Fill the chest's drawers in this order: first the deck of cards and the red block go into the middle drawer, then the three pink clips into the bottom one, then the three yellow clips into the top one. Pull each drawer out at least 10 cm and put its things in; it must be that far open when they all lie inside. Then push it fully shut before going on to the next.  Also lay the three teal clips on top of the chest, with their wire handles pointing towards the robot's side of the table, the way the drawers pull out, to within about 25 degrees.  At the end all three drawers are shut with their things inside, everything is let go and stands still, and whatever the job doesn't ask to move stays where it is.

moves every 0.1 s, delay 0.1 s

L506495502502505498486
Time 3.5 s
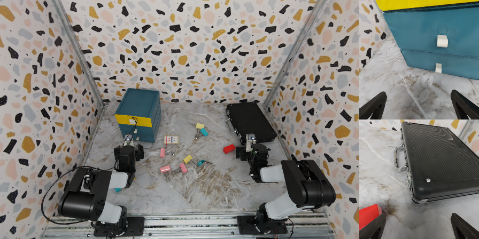C548 R599708384513547587598484495089 L440703378477540589597514519090

L512490504505509496486
L515483503508513494460
L514476502512515493465
L511471502514515493476
L511469503515514494493
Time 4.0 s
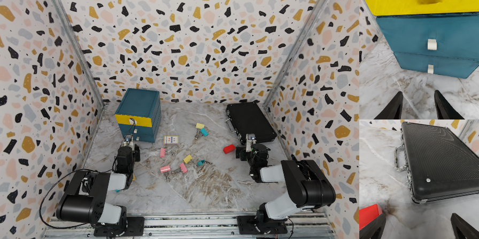C548 R599708384513547587598484495089 L442700378490536593599506508039

L510472505513512495500
L508474506512510496500
L506480509509507498500
L506485511507505499500
L505489512505504500500
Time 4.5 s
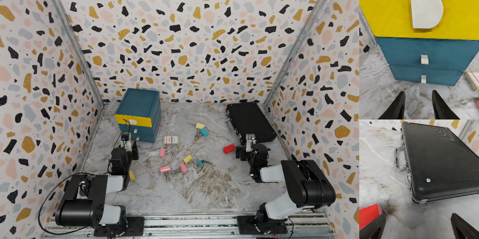C548 R599708384513547587598484495089 L444696379501528596600500499036

L504489514504503500500
L503486514505502500500
L502486514505502500500
L503489514504501500500
L502489512504501500500
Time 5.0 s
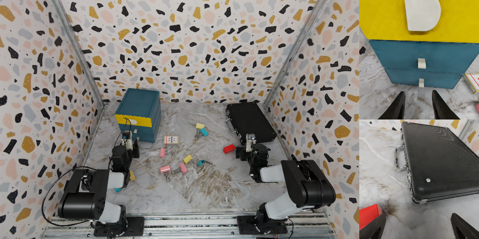C548 R599708384513547587598484495089 L445696382502528596600500497036

L502488509504501500500
L500488507505501500500
L501489506505501500500
L501489506504501500500
L502489506504501500500
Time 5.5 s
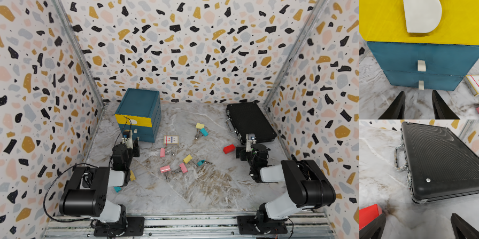C548 R599708384513547587598484495089 L445696383503528596600500497036

L502489505504501500500
L502490505504501500500
L501490505504501500500
L501490505504501500500
L501490505504501500500
L502490505503501500500
L502490505503501500500
L502490505503501500500
L501490505503501500500
L501490505503501500500
L501492504503501500500
L501493503
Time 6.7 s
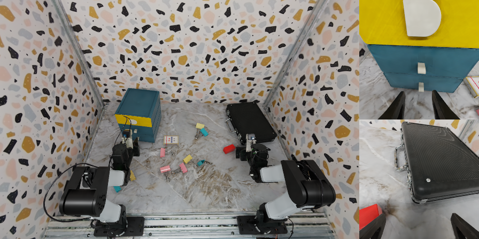C548 R599708384513547587598484495089 L445695384503527596600500497036

L501493503
L501493503
L501493503
L501493503
L501493503
L500494503
L500495502
L500497501
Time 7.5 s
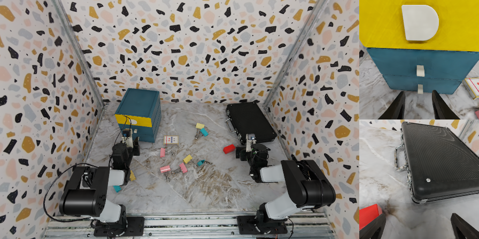C548 R599708384513547587598484495089 L445694385504525597600499496036

hold
hold
L500498506
L500498512501499501500
L501499519
L502503522500499502500
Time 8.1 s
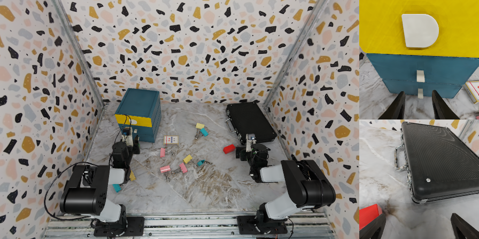C548 R599708384513547587598484495089 L445692388504524597600500496036

L501504520
L502503517
L501503513
L501503510
L500504506
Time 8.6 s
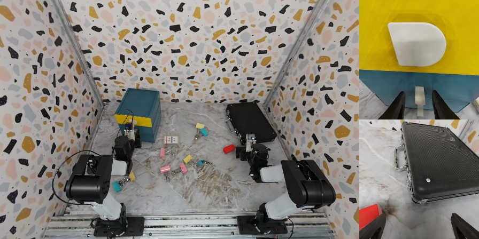C548 R599708384513547587598484495089 L446692395504523597600501496036

L500505502
L499505500499498501471
L499505500498498501471
L499505500498498501486
L499506500498499501495
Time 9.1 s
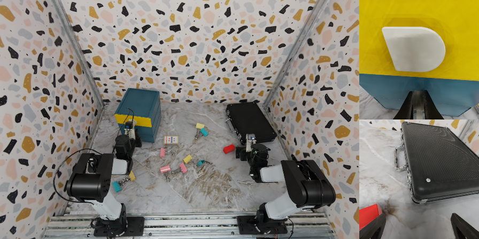C548 R599708384513547587598484495089 L446692396504523597600501496013

L499506500498499501495
L499506500498499501495
L499506500
L499506500
L499506500
L499505500
L499514491492499501490
L499523482485500501490
L498523473481500501490
L497523466479500501490
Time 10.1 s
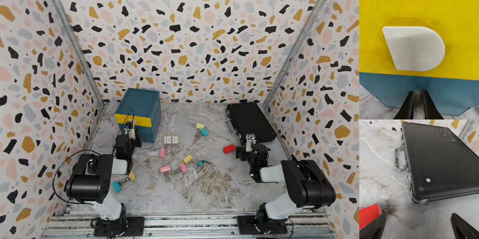C548 R599708384513547587598484495089 L446692394502527596600502497013

L497523461478500501490
L497523460479501501490
L498522459479502500490
L498524458479502500490
L498527456477502500490
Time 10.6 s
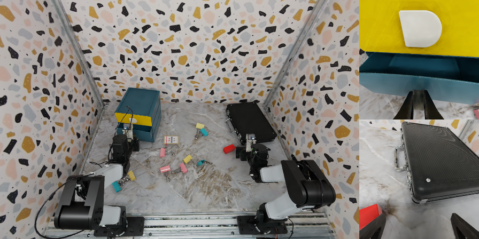C548 R599708384513547587598484495089 L445690385501539592600502498013

L498531455476502500490
L498533454474502500490
L498535453473502500490
L498536452471502500490
L498539449470502499490
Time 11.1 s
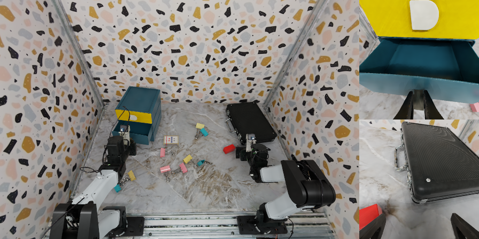C548 R599708384513547587598484495089 L443686376501546589600502497013

L498542447468502499490
L499544444468502499490
L499543444467502499490
L499542443468502499490
L499538447470502499490
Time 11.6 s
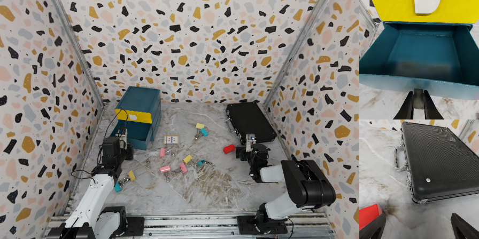C548 R599708384513547587598484495089 L441687367501559580600502497013

L500532451474501499490
L501526459478501499490
L501521466482501499490
L501519472485501499490
L502519475487502499490
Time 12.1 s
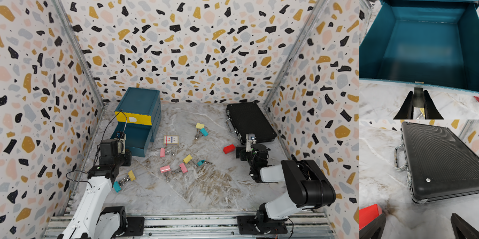C548 R599708384513547587598484495089 L441689359501570572600502497013

L502517478489502499522
L502515480490502499522
L503512484492501499517
L502506490496500498500
L502504493497500498500
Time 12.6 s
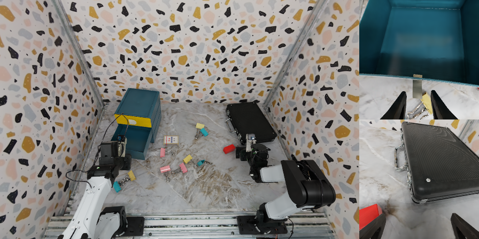C548 R599708384513547587598484495089 L441693355501576565600503495033

L501503494
L502503494
L502502495
L503504481495502498500
L503505466492503498500
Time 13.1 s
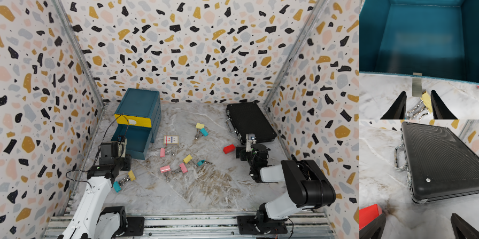C548 R599708384513547587598484495089 L441694354501577564600503495033

L506493462492507499513
L510482464493511500513
L519471474492517501529
L525466480492521502523
L530465483490524503527
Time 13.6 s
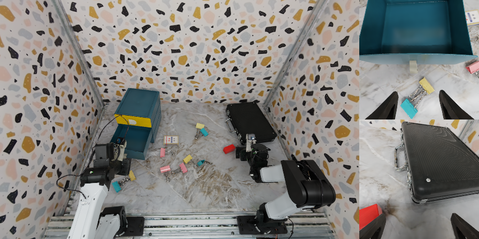C548 R599708384513547587598484495089 L443683346506579562598507482068

L532468483489526503516
L531469484489526504508
L530467484490526504500
L531469489491526504500
L530473493492526504500
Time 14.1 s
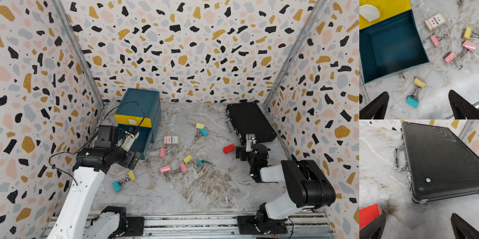C548 R599708384513547587598484495089 L455665347519583552586512450083

L531485498491526504500
L531492502491526504500
L532501506490527504500
L532505508490527505500
L531507509490527505500
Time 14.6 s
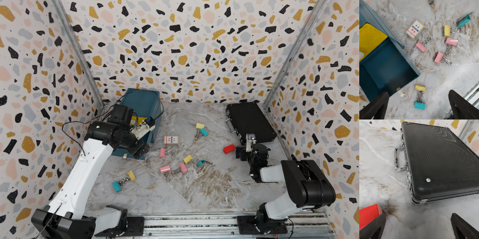C548 R599708384513547587598484495089 L467661355527589537564513424083

L531506509490527504500
L531505511491527504500
L531504512492527504500
L530507514493524503500
L527510515494521502500
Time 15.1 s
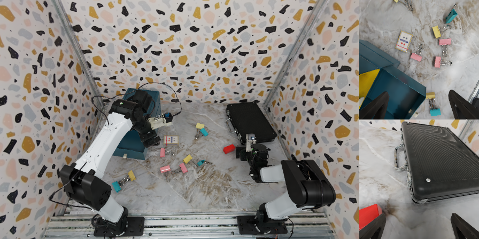C548 R599708384513547587598484495089 L480663367529593522534512407083

L524512514494518501500
L520518515494515501500
L518523515494513500500
L517528515493511500500
L514521510494508499500
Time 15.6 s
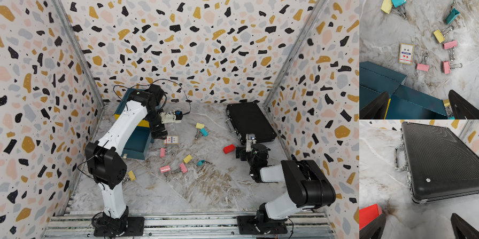C548 R599708384513547587598484495089 L487671378528595514516510402083

L513522511495507499500
L512524511496506499500
L513530515495506499500
L510524509495505499500
L511525510495504498500
